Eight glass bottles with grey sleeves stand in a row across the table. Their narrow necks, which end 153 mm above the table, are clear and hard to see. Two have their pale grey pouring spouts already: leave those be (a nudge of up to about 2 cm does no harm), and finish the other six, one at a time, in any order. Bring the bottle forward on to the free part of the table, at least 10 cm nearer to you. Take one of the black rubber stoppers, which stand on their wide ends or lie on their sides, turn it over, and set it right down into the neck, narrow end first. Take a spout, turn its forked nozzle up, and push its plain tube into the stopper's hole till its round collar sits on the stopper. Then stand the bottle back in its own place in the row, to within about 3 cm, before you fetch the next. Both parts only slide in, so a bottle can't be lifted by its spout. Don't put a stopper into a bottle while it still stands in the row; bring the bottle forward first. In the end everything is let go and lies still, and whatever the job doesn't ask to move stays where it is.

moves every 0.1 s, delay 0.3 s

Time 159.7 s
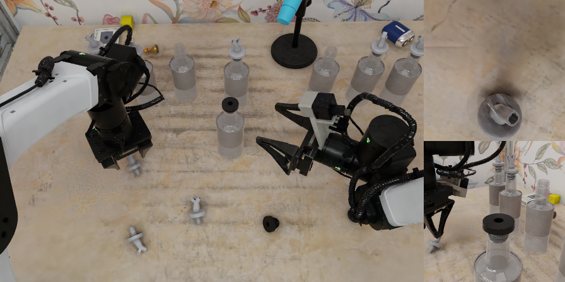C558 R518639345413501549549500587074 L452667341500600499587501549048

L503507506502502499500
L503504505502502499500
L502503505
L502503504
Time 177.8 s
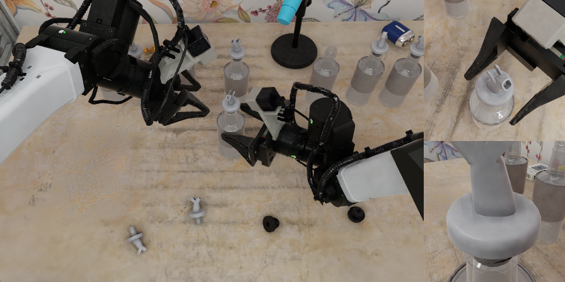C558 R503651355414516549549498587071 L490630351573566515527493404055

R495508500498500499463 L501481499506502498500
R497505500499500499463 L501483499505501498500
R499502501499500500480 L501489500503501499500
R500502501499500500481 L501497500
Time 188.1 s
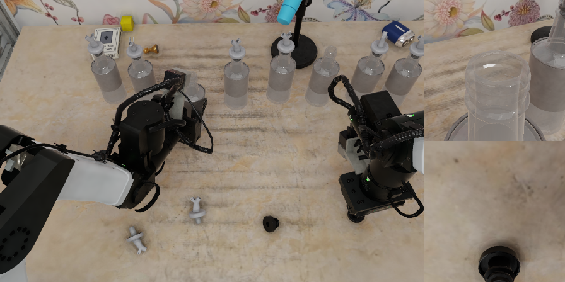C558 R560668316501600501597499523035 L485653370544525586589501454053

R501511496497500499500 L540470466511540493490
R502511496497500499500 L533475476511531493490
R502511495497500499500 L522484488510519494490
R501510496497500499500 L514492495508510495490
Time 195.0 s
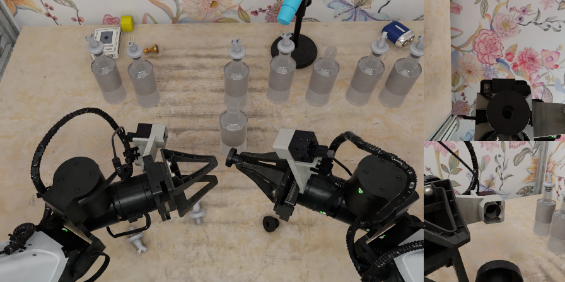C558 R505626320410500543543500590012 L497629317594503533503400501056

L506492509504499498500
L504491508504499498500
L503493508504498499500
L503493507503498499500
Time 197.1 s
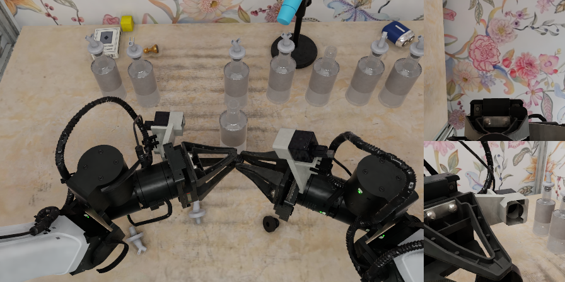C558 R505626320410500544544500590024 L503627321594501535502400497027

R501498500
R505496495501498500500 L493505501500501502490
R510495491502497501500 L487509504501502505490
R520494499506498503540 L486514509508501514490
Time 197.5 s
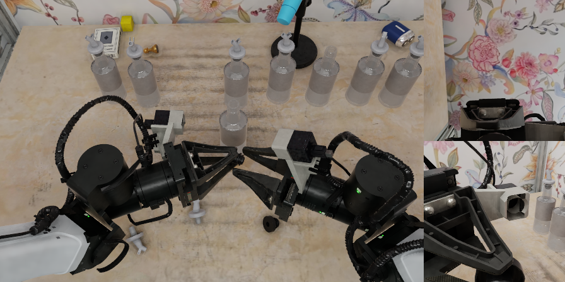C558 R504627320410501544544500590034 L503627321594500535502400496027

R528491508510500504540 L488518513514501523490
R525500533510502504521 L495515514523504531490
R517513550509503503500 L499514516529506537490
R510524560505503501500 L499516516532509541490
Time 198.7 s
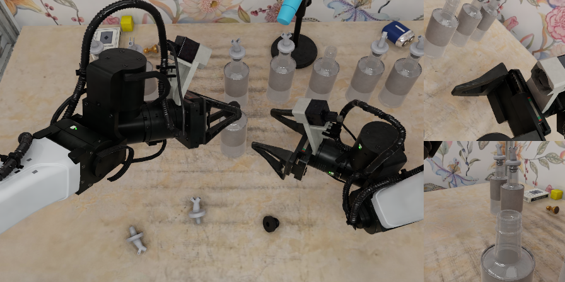C558 R516642345413501549549501587074 L503622340586537535550453427027

R502499505 L495521512517529533490
R501500504 L495521509510521524490
R500501502 L494520506504515517490
L491529501496507511490
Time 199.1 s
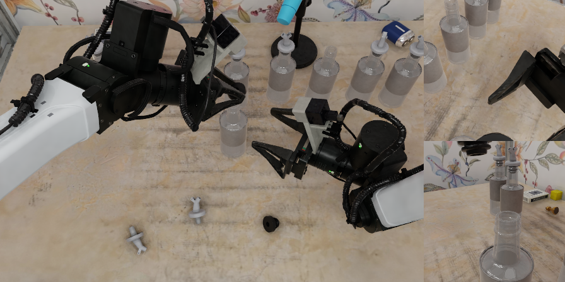C558 R516642345413501549549500587074 L505621347579554530541490409027

L490534502491502508490
L490535500490499506490
L492531499490499505490
L494524498492499504490
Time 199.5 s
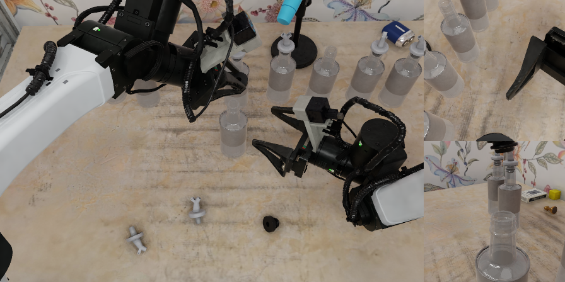C558 R516642346413501550550501587074 L506621353574562525524510404027

L495520496492500503490
L495519496492500503490
L495518496492500503490
L496517496493500502490
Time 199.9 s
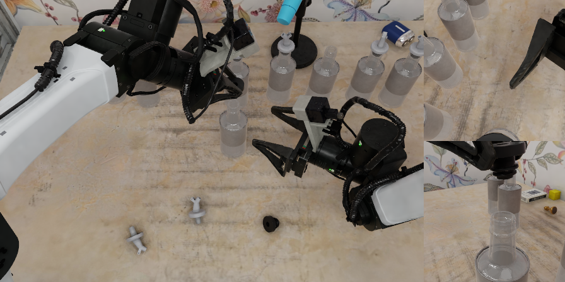C558 R516642346413501550550501587074 L505626354572565524524509403027

L496516496493500502490
L497513497494500501490
L498510496495500501490
L500505496
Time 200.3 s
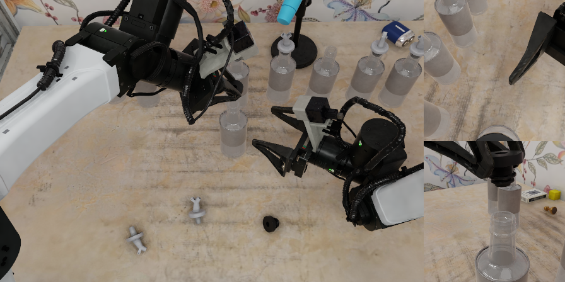C558 R516642346413501550550500587074 L504628354571567523524507403027

L501501497
L501500498
L502499498
hold
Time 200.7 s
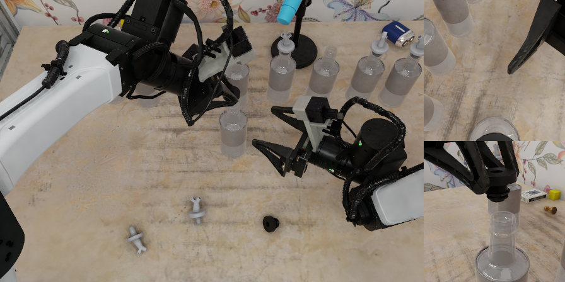C558 R516642346413501550550500587074 L503631353569569520525504403027

hold
hold
L501502501
L502505503
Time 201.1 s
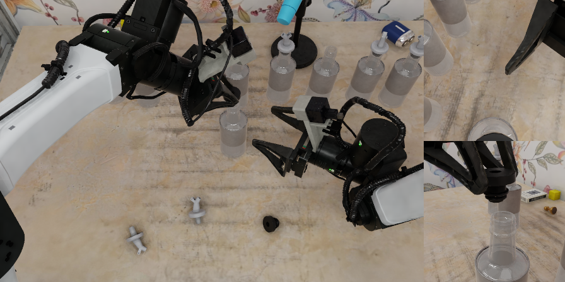C558 R516642346413501550550500587074 L503631353570569520524503403027

L502507504
L503508505499500500490
L502506504
L502503504
L502499504
L502497503
L501497504
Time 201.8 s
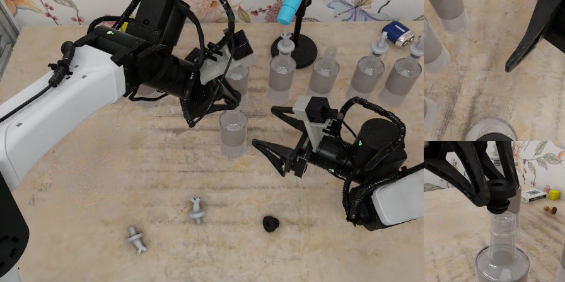C558 R516642346413501550550500587074 L503633353569570518524501403027

L501498504
L501498504
L501497503
L501497503
L501497502
L500498501
hold
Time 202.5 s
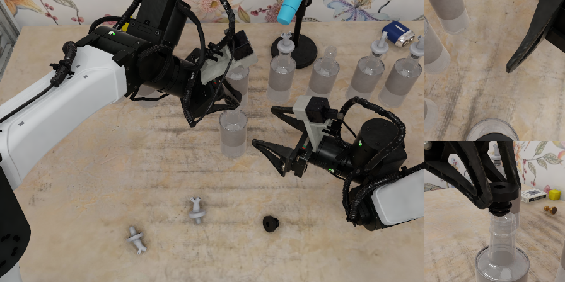C558 R516642346413501550550500587074 L504633354570570518524501403027

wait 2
L500503500
L500505500499500501490
L500511500497500502490
L500517500496500502490
L499519499495500503490
L499517498496500503490
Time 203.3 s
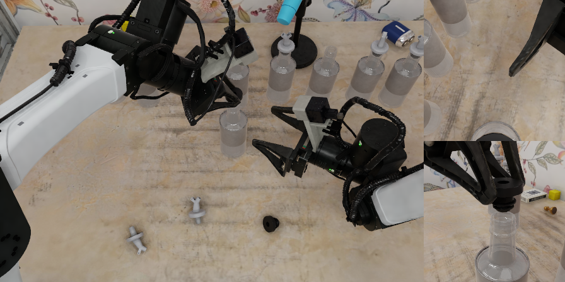C558 R516642346413501550550500587074 L504633354570569519524502403027

L499512498497500502490
L499508498
L499506497
L499506497
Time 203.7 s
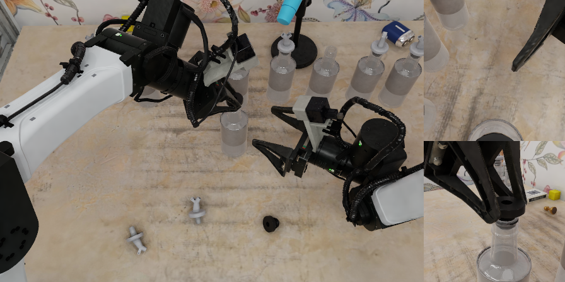C558 R516642346413501550550500587074 L504637355569570517524500403027

L499506497
L498506497
L499506497
L499505497
L499505498
L498505498
L498504498
L499502498
L499501498
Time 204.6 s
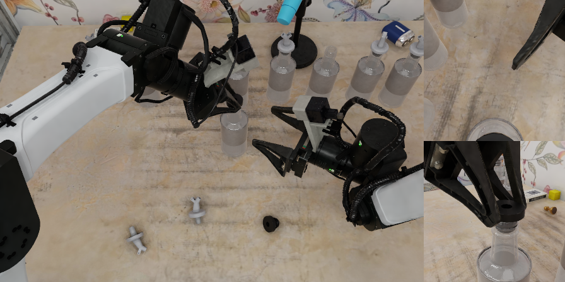C558 R516642346413501550550500587074 L504638355569571516524499403027

hold
hold
hold
R500503497493501500474 L499500499500500500529
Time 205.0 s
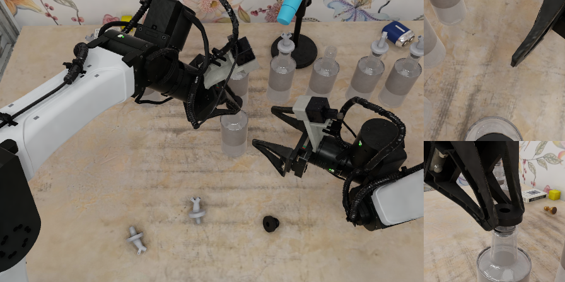C558 R516642346413501550550500587074 L504639354568571516524498403027

R499507494485503499474 L499500499500500500529
R495514479469506497485 L499500500500500500522
R491518465457508494500 L501496502
R487524452448510490500 L496489499
R489536449442512485500 L491483495500501500500
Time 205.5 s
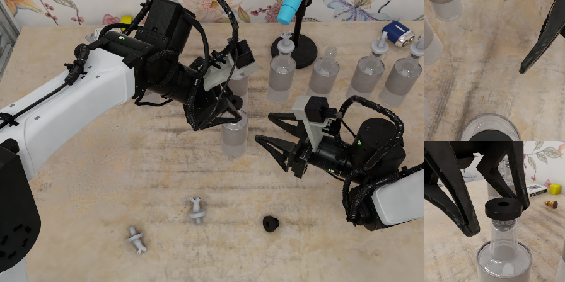C558 R516644346414505550551506586049 L504640354568572515524497403055

R493549449439515478500 L484465498504499497500
R496553450439517472500 L479445502509497493500
R497541455445518468500 L475429515521491481500
R500531456450518465500 L474425524530487472500
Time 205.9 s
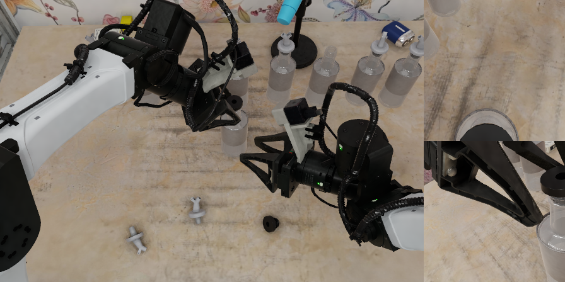C558 R508644332417530547555536576048 L502641353567573513524495403055

R504524459456518460500 L463447522531483465520
R507525461458518456500 L456462524532480461520
R511528465462517450500 L446472518532482459510
R515524467467515446500 L440467513537484458500
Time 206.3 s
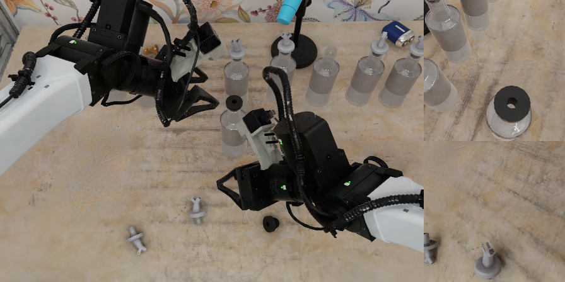C558 R501650323430563533570551550048 L494630355572565527533503406055

R511517476475512447500 L434471507538486461500
R508510482481509450500 L426478500539487464500
R505507490489506464500 L434499499526488472500
R503505495494504476500 L442525499512490479500
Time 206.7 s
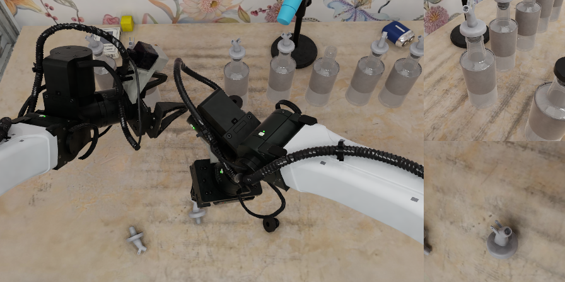C558 R490653318466594510592531525048 L476634360577534554556503417075

R515502492496503483500 L460519496507494485500
R517499493497503488500 L483496497509498491500
R520499491497503490500 L501470500514502496500
R517500492497502492500 L505471499513503498500
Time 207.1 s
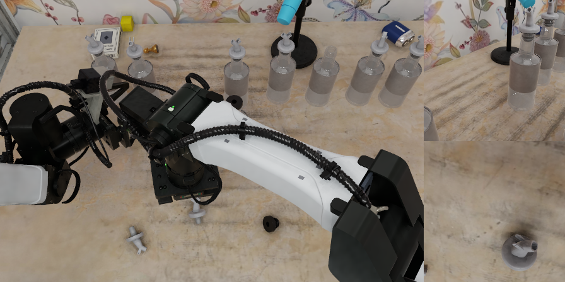C558 R481656319491600502598508520048 L457643362572512568569497428075

R514500493498502493500 L504480499508502499500
R512500494498501494500 L504484500507502499500
R510499495499501495500 L503487500505501499500
R507499496499501496500 L502490501504501500500
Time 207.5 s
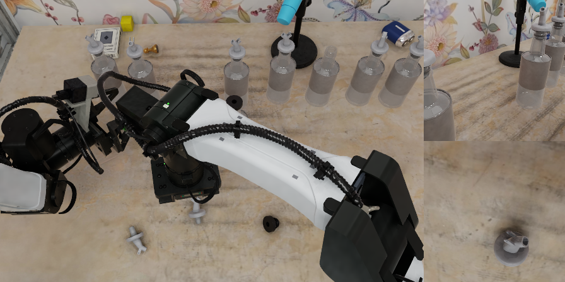C558 R483656319496600501598504518048 L454643362571505570570497429075

R504499497 L500494501
L500496501
L499496501
L499496501
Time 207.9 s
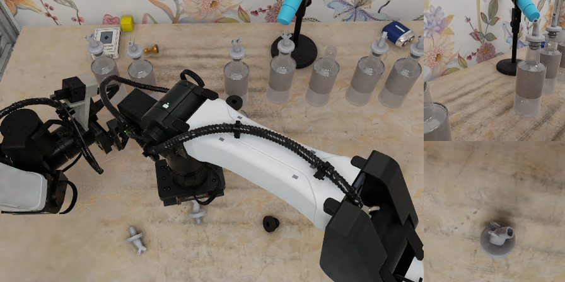C558 R485656317500600500599500517048 L455640361573501569569499427075

L499497501
hold
L499502501
L499503500
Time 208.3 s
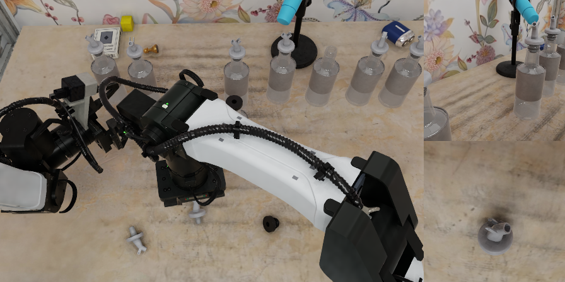C558 R486656317501600500599499517048 L455639361573500569569500427075

L499503500
L500503500
L500503500
L500502500
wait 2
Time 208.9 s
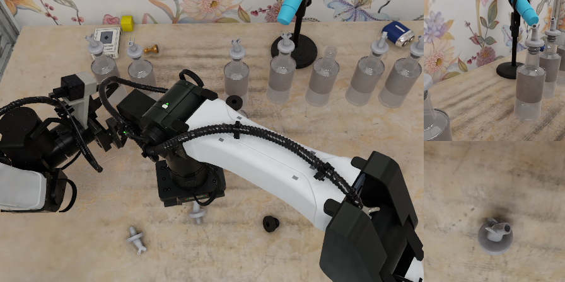C558 R486656317501600500599499517048 L455638362573500569569500427075

hold
hold
R496502501501501502500
R494503501501503503500
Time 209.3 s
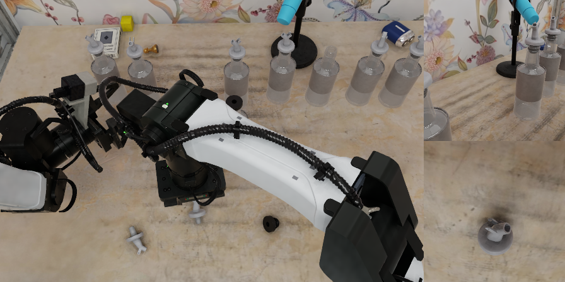C558 R486656317501600500599499517048 L455639362573501569569500427075

R493513502502502503500
R494523502501501503500
R496531501
R496533502
R496529502501501502500
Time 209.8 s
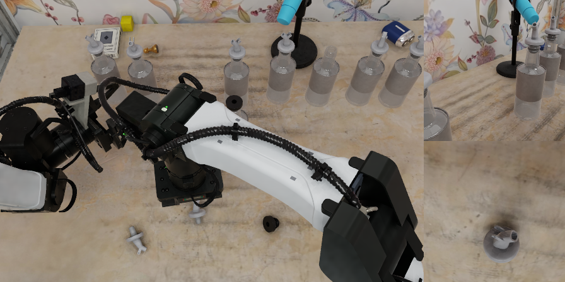C558 R484657318500600501599500516048 L455639362573501569569500427075

R497525501
R498517501500501501500
R502514498
R501507499
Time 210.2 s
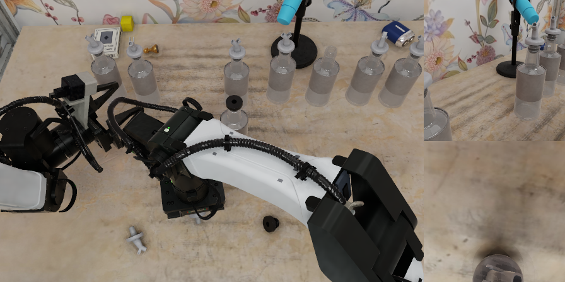C558 R485669317501600500599499516048 L455639362573501569569500427075

R501504498
R501502499
hold
R501501498
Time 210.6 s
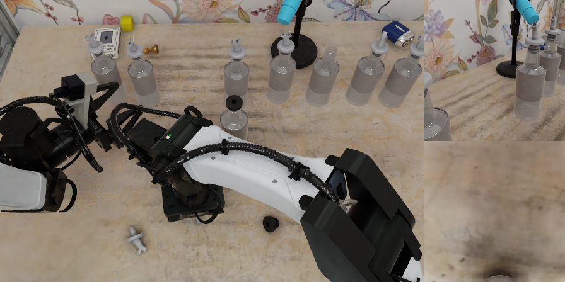C558 R485673317500600500599500515048 L455639362573501569569500427075

R502501498
R502501498499500499463
R501500499499500500463
R500499499500500500480
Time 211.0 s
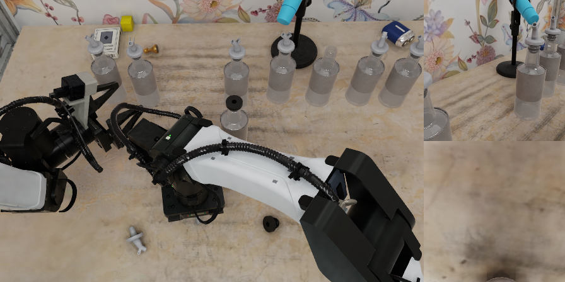C558 R485673317500600500599500515048 L455639362573501569569500427075

R500499499500500500481
R500499499500500500481
hold
R503485497498497500490
R505471494497495500490
R503440503498487509490
R499411514501479520490
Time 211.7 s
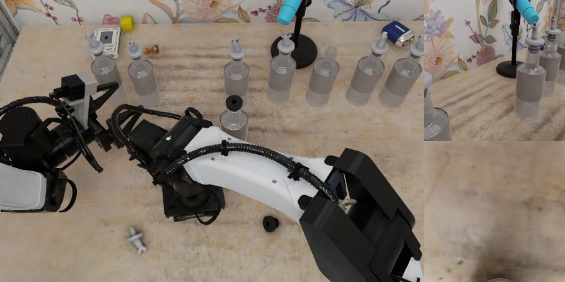C558 R485673317501600500599499515032 L455639362573501569569500427075

R496396532510470533490 L507500497500502500500
R497391549518465541490 L515500494500504500500
R501406553525462541490 L539500483500511500500
R501424551530460537490 L559500473500516500500
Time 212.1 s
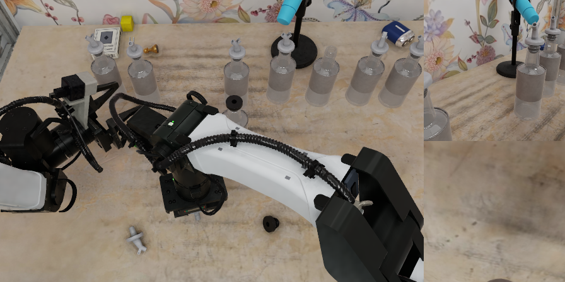C558 R485661317493600497596507526032 L455639362573501569569500427075

R502441545534460532490 L572501466500520500500
R502445543539461529490 L574499464500521499500
R503446542544463527490 L554497473501515499500
R504442542548465526490 L536497482501510499500
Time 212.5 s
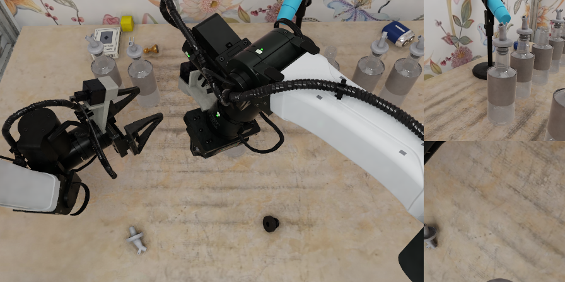C558 R490636333459590510578530555032 L469639356581501559559499419075

R505446540550468523490 L516497493501504499500
R506451538551471520490 L504497499
R506460530544477516490 L501497501
R506465524537482512490 L500497502
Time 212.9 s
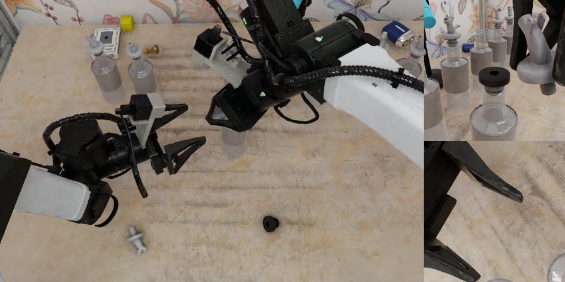C558 R495629343440577519555524580032 L486640346590501543543499410075

R503470515525488509490 L501497502
R501474508517493507490 L500497502
R501481505510496505490 L500497502
R502488505507497504490 L500498502
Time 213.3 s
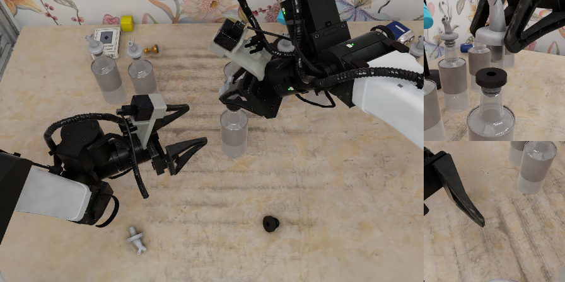C558 R500626353426561529535498594032 L487640346590501543543499410075

R503492506505498503490
R504496507504499503490
R505501503501499502490
R505506499498498500490 L500502500
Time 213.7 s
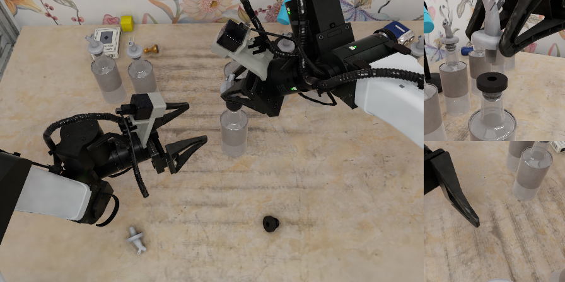C558 R500626354425559529532494594032 L487639346590500543543500410075

R504502500 L500502500
R502500501 L500502500
R501497502501498502490 L500502500
R501496504502498502490 L500502500
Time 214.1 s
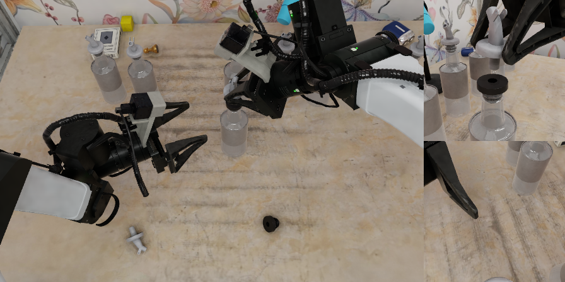C558 R502628354426561529533496594032 L487638346590500543543500410075

R501495504502498503490
R501495504502498503490
R500495504502498502490
R499496503503499502490
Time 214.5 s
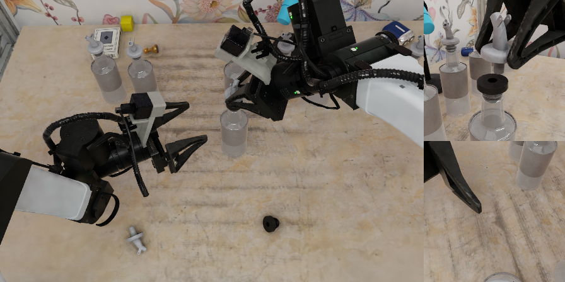C558 R502629353426562528533497594031 L487638346590500543543500410075

R498496502503499501490
R498495502
R499496502
R499496501
